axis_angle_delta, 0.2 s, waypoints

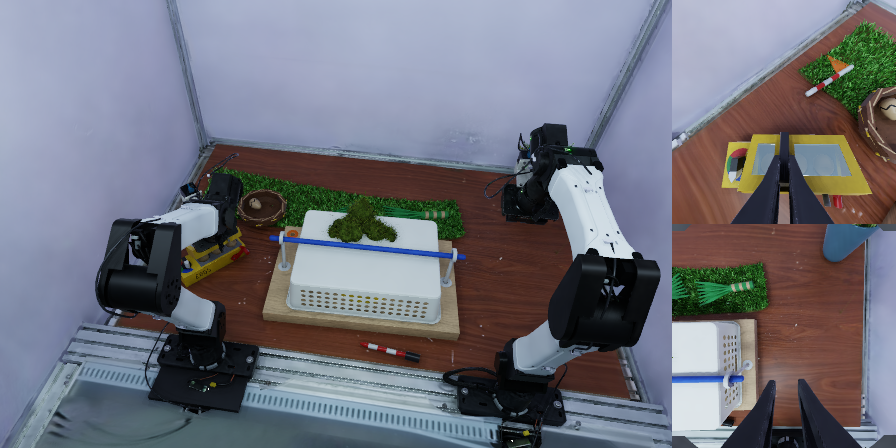R 292 -294 225, 43 0 -90, 0 -100 0, 26. L 259 393 92, 45 50 -74, 75 -67 0, 10. Camera -440 -13 882, 70 9 -71, 15 -99 1

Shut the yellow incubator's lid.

right position: 0.0 0.0 0.0; rotation: -0.08 -0.55 -0.83 0.1
left position: 0.1 0.1 -0.3; rotation: 0.73 -0.65 0.21 12.0; gripper: 0.7
